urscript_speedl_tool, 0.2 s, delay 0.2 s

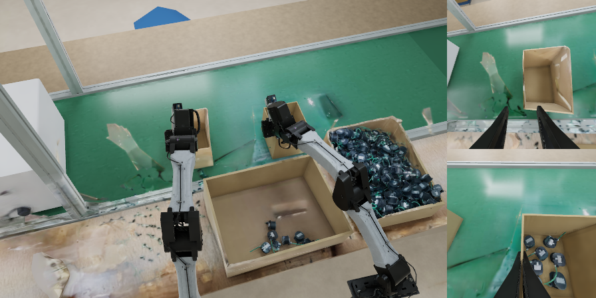R 178 1084 847, -20 67 72, 97 0 26, 3. L -153 987 709, -24 73 64, 97 13 22, 45. Camera 1205, 0 83 56, 100 0 0

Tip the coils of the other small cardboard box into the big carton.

speedl(in_tool([0.101, 0.012, -0.062, 0.00, 0.24, 0.02]), a=5) # right
rq_move(255) # right
speedl(in_tool([0.000, 0.000, 0.000, 0.00, 0.00, 0.00]), a=5) # left
rq_move(132) # left
